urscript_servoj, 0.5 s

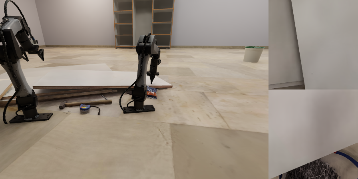R joints -31 107 83 -69 -4 -14, 292 -470 78, 0 10 -100, -29 -95 -9, 0. L joints 13 77 97 -85 6 11, 272 354 295, 45 0 -89, 1 -100 1, 93. Camera -738 -174 430, 92 -14 -36, -15 -99 -1
servoj([-0.5383, 1.8687, 1.4453, -1.2006, -0.0769, -0.2461]) # right
rq_move(254) # right
servoj([0.2314, 1.3417, 1.7015, -1.4749, 0.1069, 0.1875]) # left
rq_move(0) # left

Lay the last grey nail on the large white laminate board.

servoj([-0.5373, 1.8314, 1.6025, -1.4204, -0.0704, -0.2465]) # right
rq_move(255) # right
